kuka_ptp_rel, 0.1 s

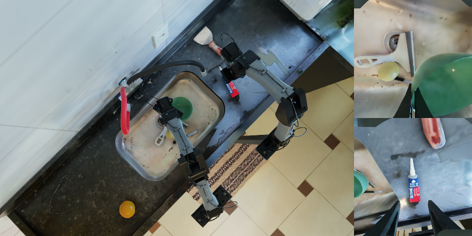R joints -7 114 95 -68 0 12, 387 -280 255, 4 -1 -100, -32 -95 0, 57. L joints -20 142 109 -55 6 -32, 439 52 121, -1 -11 -99, 20 -97 10, 6. Camera 350 117 1409, 6 -6 -100, -71 -71 0

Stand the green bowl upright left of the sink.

L: PTP_REL {A1 0.01, A2 -0.20, A3 0.20, A4 -0.41, A5 -0.01, A6 -0.08}
L: GRIP(0.2)
